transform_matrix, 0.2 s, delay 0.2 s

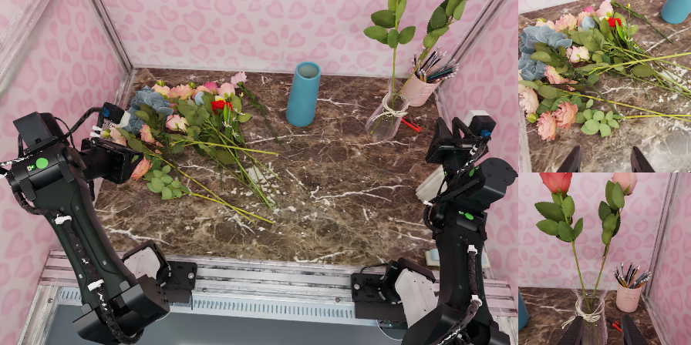R 320 -368 299, 100 1 3, 1 -100 5, 32. L 210 333 278, 65 -25 -72, -34 -94 1, 41. Camera -122 28 871, 46 3 -89, 6 -100 0
right matrix: -0.034 0.007 0.999 0.320 0.047 -0.999 0.008 -0.368 0.998 0.047 0.033 0.299; gripper: 0.032
left matrix: 0.679 -0.342 0.650 0.210 -0.237 -0.940 -0.247 0.333 0.695 0.014 -0.719 0.278; gripper: 0.041

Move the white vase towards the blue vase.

right matrix: 0.169 -0.057 0.984 0.264 -0.008 -0.998 -0.057 -0.390 0.986 0.001 -0.169 0.257; gripper: 0.048
left matrix: 0.679 -0.342 0.650 0.210 -0.237 -0.940 -0.247 0.333 0.695 0.014 -0.718 0.279; gripper: 0.040
